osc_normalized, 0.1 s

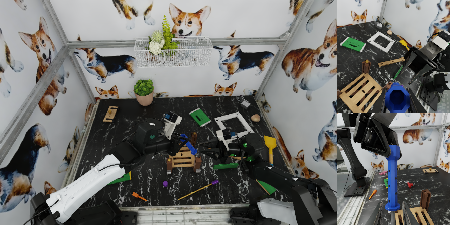R 219 -83 241, 9 100 2, 99 -9 -8, 30. L 229 0 302, 41 -81 -42, -73 -57 38, 28. Camera -130 61 891, 64 -1 -76, -3 -100 -1

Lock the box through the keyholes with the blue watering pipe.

[0.006, -0.046, -0.076, -0.031, 0.002, -0.033, 0.36, 0.017, -0.003, 0.002, 0.034, 0.012, 0.061, 1.00]
